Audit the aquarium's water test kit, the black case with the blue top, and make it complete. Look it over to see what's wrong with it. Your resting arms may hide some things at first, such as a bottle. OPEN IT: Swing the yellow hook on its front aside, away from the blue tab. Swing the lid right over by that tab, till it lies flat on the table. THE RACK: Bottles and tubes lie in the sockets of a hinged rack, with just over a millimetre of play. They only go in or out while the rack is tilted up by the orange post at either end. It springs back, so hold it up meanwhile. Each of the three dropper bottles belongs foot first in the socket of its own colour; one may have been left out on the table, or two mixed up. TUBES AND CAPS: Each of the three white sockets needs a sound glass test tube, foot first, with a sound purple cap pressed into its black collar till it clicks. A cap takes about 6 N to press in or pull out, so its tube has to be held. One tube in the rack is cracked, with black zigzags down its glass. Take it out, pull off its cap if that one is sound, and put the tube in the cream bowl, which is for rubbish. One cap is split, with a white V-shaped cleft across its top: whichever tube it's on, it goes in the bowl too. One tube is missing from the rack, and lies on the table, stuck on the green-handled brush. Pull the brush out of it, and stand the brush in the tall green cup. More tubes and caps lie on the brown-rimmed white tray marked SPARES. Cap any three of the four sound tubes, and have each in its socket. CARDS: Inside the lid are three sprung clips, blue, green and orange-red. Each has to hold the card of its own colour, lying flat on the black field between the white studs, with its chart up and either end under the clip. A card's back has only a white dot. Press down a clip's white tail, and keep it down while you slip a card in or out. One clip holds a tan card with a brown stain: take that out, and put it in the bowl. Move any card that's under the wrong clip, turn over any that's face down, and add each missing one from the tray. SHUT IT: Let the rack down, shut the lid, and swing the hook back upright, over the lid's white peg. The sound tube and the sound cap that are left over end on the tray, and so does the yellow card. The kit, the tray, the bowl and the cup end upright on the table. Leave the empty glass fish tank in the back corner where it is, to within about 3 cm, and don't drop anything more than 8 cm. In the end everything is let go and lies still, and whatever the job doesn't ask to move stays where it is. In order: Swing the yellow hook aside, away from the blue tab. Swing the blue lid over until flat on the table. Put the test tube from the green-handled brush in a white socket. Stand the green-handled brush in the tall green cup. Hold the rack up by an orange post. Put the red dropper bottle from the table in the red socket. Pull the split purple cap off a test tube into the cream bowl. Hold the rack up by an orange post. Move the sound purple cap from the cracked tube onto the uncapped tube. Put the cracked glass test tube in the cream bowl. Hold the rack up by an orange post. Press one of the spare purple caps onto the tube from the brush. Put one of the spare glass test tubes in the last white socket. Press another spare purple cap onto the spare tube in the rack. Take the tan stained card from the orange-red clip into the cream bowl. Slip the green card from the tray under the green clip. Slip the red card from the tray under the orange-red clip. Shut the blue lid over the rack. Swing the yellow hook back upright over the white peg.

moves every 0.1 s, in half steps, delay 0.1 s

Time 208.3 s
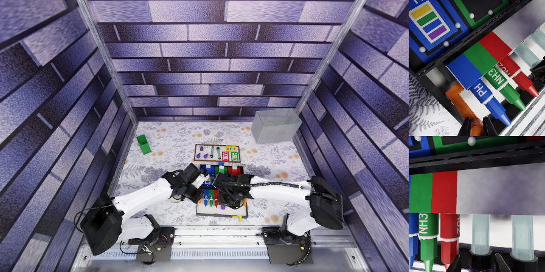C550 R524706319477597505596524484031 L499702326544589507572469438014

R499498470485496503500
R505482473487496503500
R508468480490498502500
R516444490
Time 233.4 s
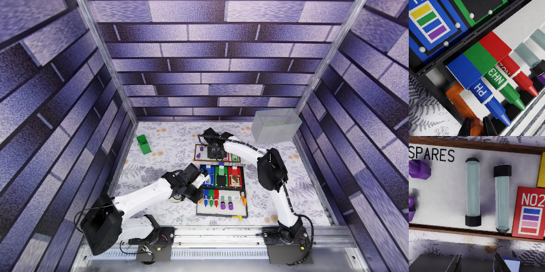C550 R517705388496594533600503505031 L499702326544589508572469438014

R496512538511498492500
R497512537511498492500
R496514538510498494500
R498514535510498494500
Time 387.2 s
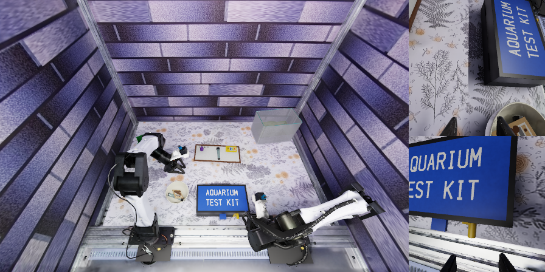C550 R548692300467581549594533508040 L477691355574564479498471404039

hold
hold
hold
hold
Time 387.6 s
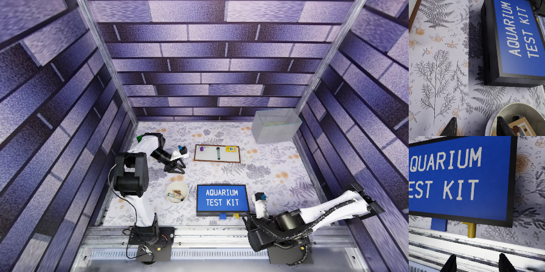C550 R548692300467581549594533508040 L477691355574564479498471404039

hold
hold
hold
hold
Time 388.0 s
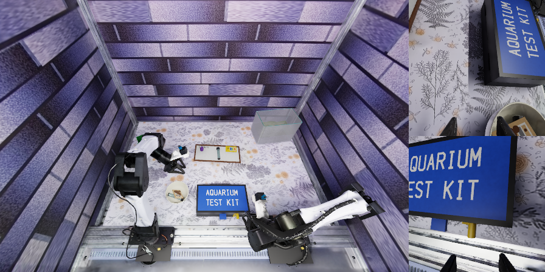C550 R548692300467581549594533508040 L477691355574564479498471404039

done
